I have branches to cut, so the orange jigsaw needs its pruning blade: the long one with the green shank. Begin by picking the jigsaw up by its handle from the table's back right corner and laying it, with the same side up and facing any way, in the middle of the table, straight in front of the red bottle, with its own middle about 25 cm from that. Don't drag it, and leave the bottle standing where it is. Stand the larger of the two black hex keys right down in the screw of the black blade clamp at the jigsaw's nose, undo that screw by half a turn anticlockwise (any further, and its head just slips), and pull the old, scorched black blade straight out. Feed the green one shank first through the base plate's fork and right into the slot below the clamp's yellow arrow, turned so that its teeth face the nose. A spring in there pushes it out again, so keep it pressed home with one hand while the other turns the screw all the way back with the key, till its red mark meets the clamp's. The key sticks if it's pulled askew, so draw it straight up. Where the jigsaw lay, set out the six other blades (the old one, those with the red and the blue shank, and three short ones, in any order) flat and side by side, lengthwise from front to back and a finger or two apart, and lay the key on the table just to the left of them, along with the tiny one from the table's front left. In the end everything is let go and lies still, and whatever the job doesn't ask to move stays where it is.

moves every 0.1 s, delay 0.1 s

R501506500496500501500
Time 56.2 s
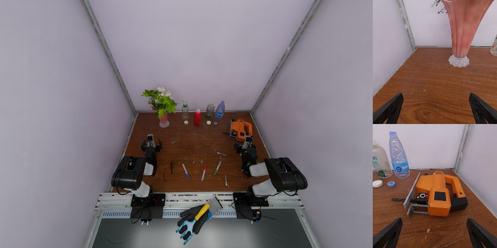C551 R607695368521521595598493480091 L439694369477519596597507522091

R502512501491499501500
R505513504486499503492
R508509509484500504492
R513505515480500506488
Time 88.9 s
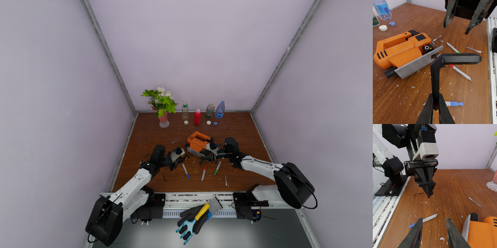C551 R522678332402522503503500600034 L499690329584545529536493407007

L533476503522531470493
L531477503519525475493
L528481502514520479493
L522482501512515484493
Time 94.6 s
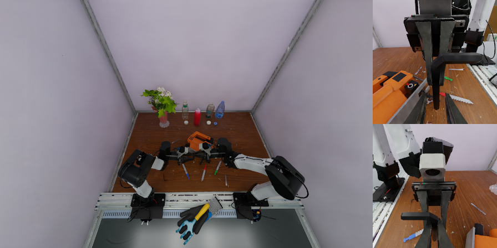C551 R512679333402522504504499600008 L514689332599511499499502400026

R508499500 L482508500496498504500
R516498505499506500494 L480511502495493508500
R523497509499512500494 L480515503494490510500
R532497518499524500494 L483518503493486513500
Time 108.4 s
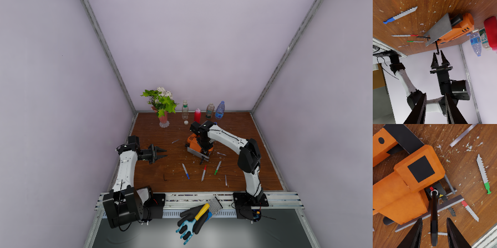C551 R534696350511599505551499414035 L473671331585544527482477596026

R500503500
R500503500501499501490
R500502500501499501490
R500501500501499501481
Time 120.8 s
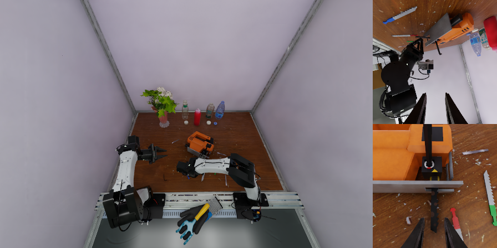C551 R529713332533574558587499451029 L473671331585544527482477596026

R501509505
R501506504
R502504504
R502504504
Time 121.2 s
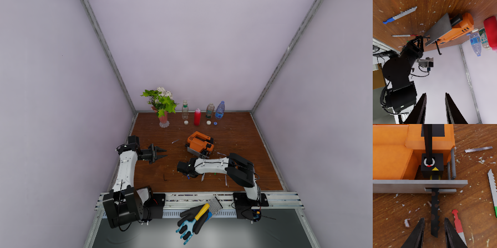C551 R529715333533574558587500451029 L473671331585544527482477596026

R502504504
R503504504
R503503503500500500495
R502502501500499499495
R500501500500499500492
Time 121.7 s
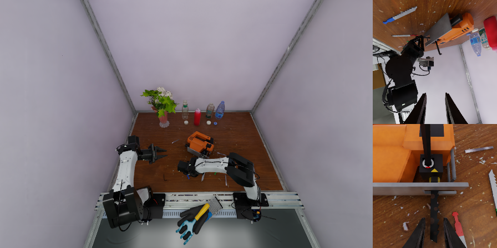C551 R530716334533574558587500451025 L473671331585544527482477596026

R499500500500500500492
R500500500500500500492
R500499500500500500493
R500499500500500500494
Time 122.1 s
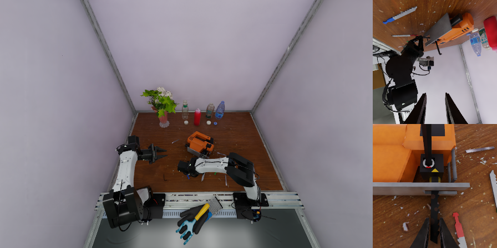C551 R530716334533574559587500451014 L473671331585544527482477596026

R500499500500500500495
R500499500500500500495
R500499500500500500495
R500499500500500500506
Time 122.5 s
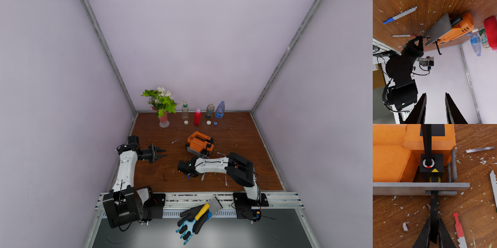C551 R530716334533574559587500451012 L473671331585544527482477596026

R499499498
R499499496
R498499492
R496499488500501500500
R493499482
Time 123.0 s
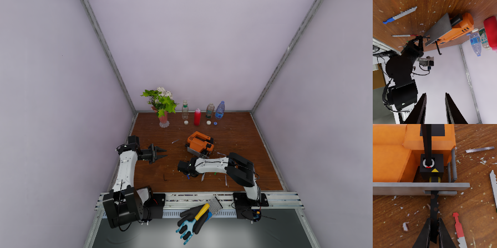C551 R530716334533574559587500451012 L473671331585544527482477595026

R490499476499502499500
R487498472
R486497470
R487498470
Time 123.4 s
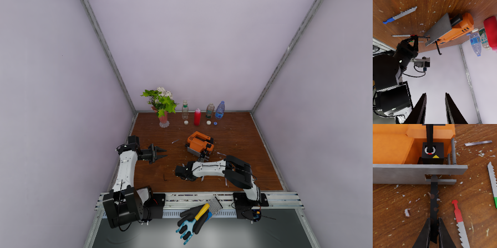C551 R526716328533573559588499452012 L473671331585544527482477595026

R488499470498502500500
R492500476
R494500481498502500500
R498500487498502500500
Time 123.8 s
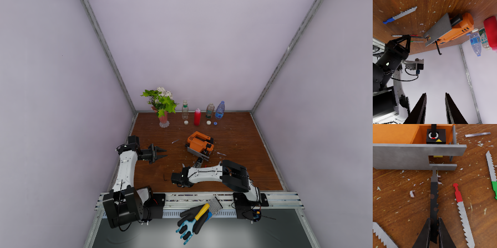C551 R522715322532573560588500453012 L473671331585544527482477595026

R499500490498502500500
R500501491497502500500
R500501492497502500500
R500501492497501500500
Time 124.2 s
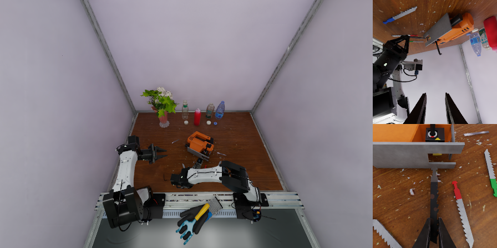C551 R521715321533573561588500452012 L473671331585544527482477595026

R499501492
R499501493
R499500495
R501500497
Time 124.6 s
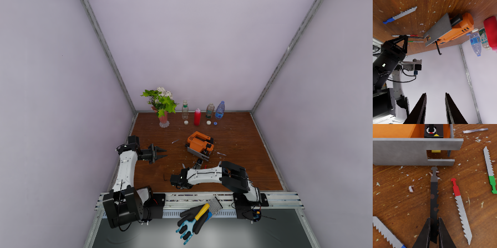C551 R521715319533574559588500452012 L473671331585544527482477595026

hold
hold
hold
hold
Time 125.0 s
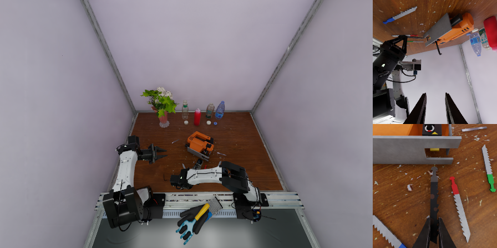C551 R521715319533574558587499451012 L473671331585544527482477595026

R502498498500500500490
R503496495
R511491489
R518486484
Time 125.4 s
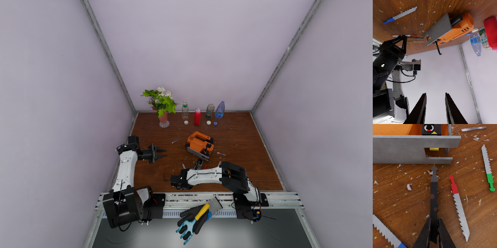C551 R521715318534574558587499451011 L473671331585544527482477595026

R531479482500499501490
R539472483501498502490
R550472493501496503490
R557477502501493503490
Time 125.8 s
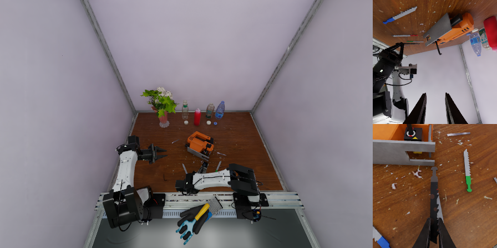C551 R531711312534574559588497453012 L473671331585544527482477595026

R562483518500490502490
R560487531501486502490
R555489544502484502490
R550490548503481502490
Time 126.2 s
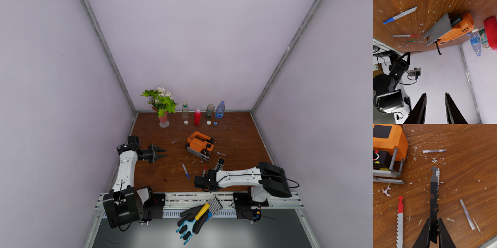C551 R555706315530576558591496459012 L473671331585544527482477595026

R541491550504480502490
R536491551505479501490
R531491551506478501490
R528491550505478501490
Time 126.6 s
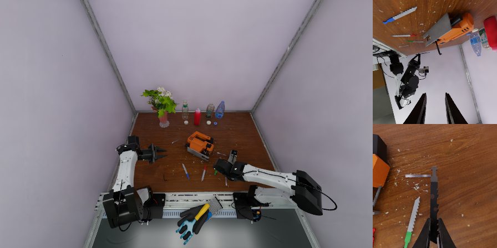C551 R576704329523576560594497467011 L473671331585544527482477595026

R524490553506477501490
R522489556508477502490
R524490561509477502490
R527489566511477501490
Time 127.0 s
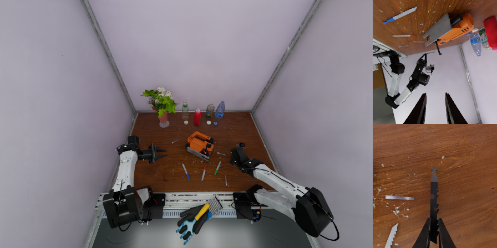C551 R591705341518578560597497474012 L473671331585544527482477595026

R531489573511477501490
R535484579513477501490
R537477587517479501490
R539476588518480500490
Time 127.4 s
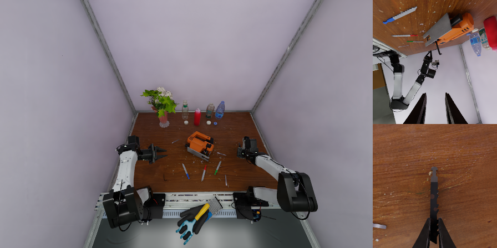C551 R606711356510582556599499484012 L473671331585544527482477595026

R539482581517483498490
R540487575515486498490
R539491570514488497490
R539494567513490497490
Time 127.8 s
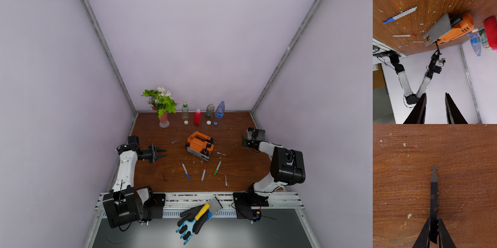C551 R620713377503581559600501493011 L473671331585544527482477595026

R537495562513491497490
R536496557513493497490
R530497547512494497490
R525498540512495497490
